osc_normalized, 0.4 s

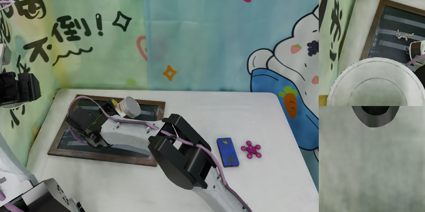R 368 171 107, 88 -20 -44, 46 63 62, 75. L 215 366 353, 57 14 -81, 27 -96 2, 78. Camera -118 -2 726, 65 5 -76, 7 -100 -1

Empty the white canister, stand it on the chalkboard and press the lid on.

[-0.164, 0.010, 0.039, -0.160, -0.038, 0.014, 0.29, 0.000, 0.000, 0.000, 0.000, 0.000, 0.000, -0.41]
